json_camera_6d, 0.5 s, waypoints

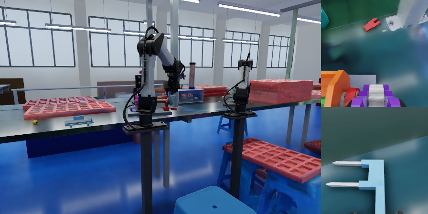R 672 -54 1779, -3 37 93, 99 -8 7, 36. L 61 -94 1348, -13 56 82, 99 -2 17, 35. Camera 288, 0 -98 -18
{"right": {"position": [0.672, -0.054, 1.779], "rotation": [-0.096, -0.927, 0.364, 0.995, -0.076, 0.067], "gripper": 0.036}, "left": {"position": [0.061, -0.094, 1.348], "rotation": [-0.113, -0.826, 0.552, 0.986, -0.023, 0.167], "gripper": 0.035}}

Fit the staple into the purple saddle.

{"right": {"position": [0.676, -0.054, 1.790], "rotation": [-0.082, -0.927, 0.367, 0.997, -0.073, 0.036], "gripper": 0.037}, "left": {"position": [0.060, -0.088, 1.345], "rotation": [-0.099, -0.808, 0.581, 0.987, -0.006, 0.160], "gripper": 0.000}}
